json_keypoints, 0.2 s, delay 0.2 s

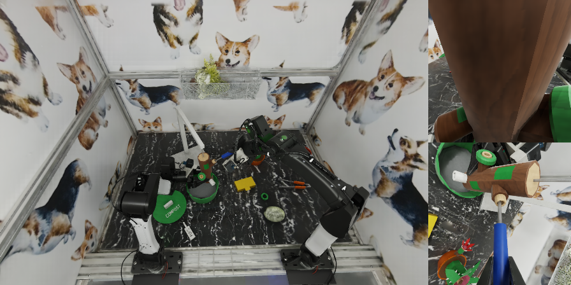R 338 -11 299, 42 54 -73, 45 57 69, 15. L 334 105 132, 9 -99 -7, -99 -10 4, 51. Camera -129 70 893, 66 -1 -75, -2 -100 -1
{"right": {"points": [288.0, -76.0, 386.1, 330.1, -20.7, 286.7, 346.0, -0.7, 310.9]}, "left": {"points": [323.3, 224.0, 140.6, 299.3, 101.5, 133.6, 369.4, 108.2, 130.5]}}

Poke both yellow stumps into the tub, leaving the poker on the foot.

{"right": {"points": [293.8, -68.4, 375.9, 336.4, -7.8, 281.0, 345.8, 3.8, 294.8]}, "left": {"points": [324.7, 229.7, 140.1, 309.5, 107.3, 131.8, 368.4, 114.5, 130.8]}}
